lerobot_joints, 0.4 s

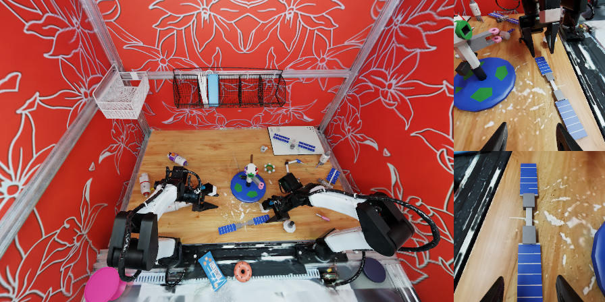R joints 29 79 32 -28 -43 -69, 148 -92 51, -15 70 -70, 98 22 1, 53. L joints -6 75 37 -43 63 82, 188 130 128, -2 -89 -45, -100 5 -5, 49. Camera -148 96 863, 64 -2 -77, -3 -100 1
{"right_j1.pos": 29.2, "right_j2.pos": 79.4, "right_j3.pos": 32.0, "right_j4.pos": -27.8, "right_j5.pos": -42.9, "right_j6.pos": -69.3, "right_grip.pos": 57, "left_j1.pos": -6.0, "left_j2.pos": 74.6, "left_j3.pos": 37.2, "left_j4.pos": -42.7, "left_j5.pos": 62.6, "left_j6.pos": 81.7, "left_grip.pos": 53}

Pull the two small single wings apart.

{"right_j1.pos": 29.3, "right_j2.pos": 79.4, "right_j3.pos": 32.0, "right_j4.pos": -27.8, "right_j5.pos": -42.9, "right_j6.pos": -69.3, "right_grip.pos": 57, "left_j1.pos": -4.6, "left_j2.pos": 74.3, "left_j3.pos": 35.6, "left_j4.pos": -46.3, "left_j5.pos": 61.0, "left_j6.pos": 84.0, "left_grip.pos": 53}
